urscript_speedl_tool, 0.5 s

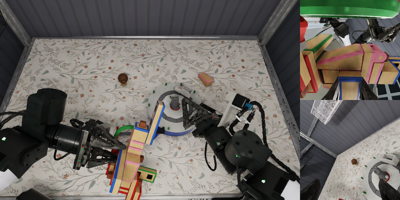R 131 481 256, -41 11 91, 67 71 22, 93. L -64 462 118, 96 22 -20, 29 -67 69, 31. Camera 709, 1 87 49, 100 -2 0

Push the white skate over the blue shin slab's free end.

speedl(in_tool([-0.013, 0.071, 0.020, -0.28, -0.20, -0.62]), a=5) # right
rq_move(0) # right
speedl(in_tool([-0.001, -0.002, 0.001, 0.00, -0.01, 0.01]), a=5) # left
rq_move(255) # left
